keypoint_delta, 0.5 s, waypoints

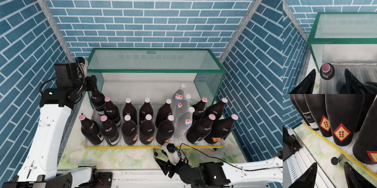R 105 660 150, -70 46 55, 68 20 70, 55. L -254 416 445, -1 50 87, 100 0 2, 59. Camera 798, 1 76 65, 100 -1 0

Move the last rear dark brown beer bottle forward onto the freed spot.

R500500500497499497503501503 L494517504501524485492525481
